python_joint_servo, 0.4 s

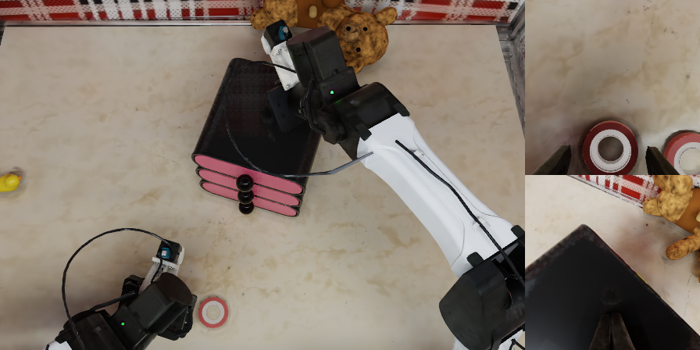R joints 30 114 105 -37 0 0, 475 -34 197, 59 33 -74, 49 -87 0, 0. L joints -50 60 23 -27 -16 -28, 179 161 32, 48 -15 -87, -31 -95 -1, 64. Camera 52 12 885, 37 -2 -93, -2 -100 1
right.servo_j([0.528, 1.989, 1.826, -0.648, 0.003, 0.004])
right.gripper.move(0.000)
left.servo_j([-0.876, 1.052, 0.401, -0.465, -0.282, -0.490])
left.gripper.move(0.064)

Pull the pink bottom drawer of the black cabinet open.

right.servo_j([0.526, 2.010, 1.828, -0.676, -0.004, 0.006])
left.servo_j([-0.892, 1.289, 0.354, 0.363, -0.473, -0.296])
left.gripper.move(0.056)
